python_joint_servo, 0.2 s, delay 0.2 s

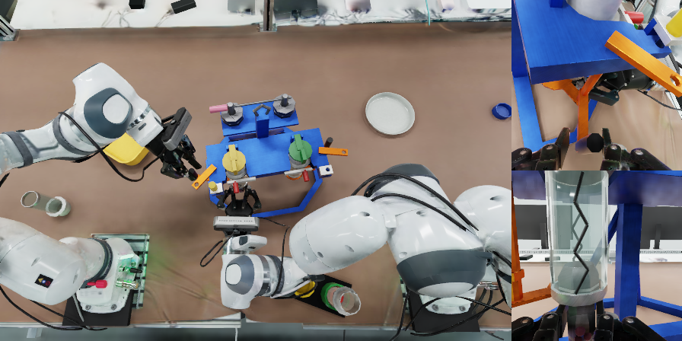R joints 75 53 23 -96 -99 77 146, 232 95 127, 100 -2 -5, -2 -100 0, 30. L joints -24 -17 -6 -154 -49 121 97, 239 226 203, -38 -51 -78, -93 19 32, 36. Camera -14 30 934, 33 2 -94, 0 -100 -2
right.servo_j([1.312, 0.922, 0.401, -1.672, -1.727, 1.345, 2.554])
right.gripper.move(0.030)
left.servo_j([-0.415, -0.303, -0.109, -2.688, -0.853, 2.105, 1.686])
left.gripper.move(0.036)

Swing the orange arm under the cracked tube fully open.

right.gripper.move(0.031)
left.servo_j([-0.415, -0.338, -0.109, -2.716, -0.853, 2.099, 1.683])
